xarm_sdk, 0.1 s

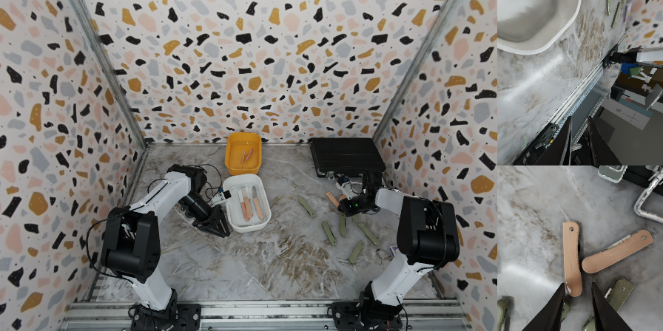R 375 -336 19, 38 17 -91, 39 -92 -1, 37. L 202 133 158, -39 -64 -66, -23 -62 75, 22. Camera -126 67 871, 65 -1 -76, -1 -100 1
right.set_servo_cartesian([375.1, -335.8, 18.8, -179.5, -24.4, 22.5])
right.set_gripper_position(334)
left.set_servo_cartesian([202.0, 133.0, 158.4, 131.2, 5.5, -26.7])
left.set_gripper_position(199)

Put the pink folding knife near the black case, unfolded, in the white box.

right.set_servo_cartesian([366.0, -333.8, 15.3, -179.1, -23.8, 22.7])
right.set_gripper_position(330)
left.set_servo_cartesian([202.0, 133.0, 158.4, 131.3, 5.5, -26.7])
